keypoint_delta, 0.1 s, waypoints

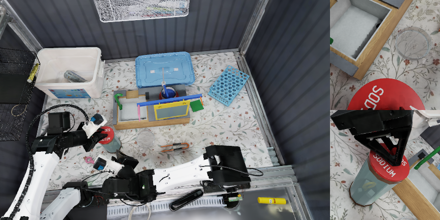R -205 748 194, -52 40 75, 59 -46 66, 30. L -273 761 289, 57 71 42, 59 0 -81, 22. Camera 923, -2 89 46, 100 2 0

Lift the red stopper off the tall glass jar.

R501501501496501496502497502 L501486495494501509506501492
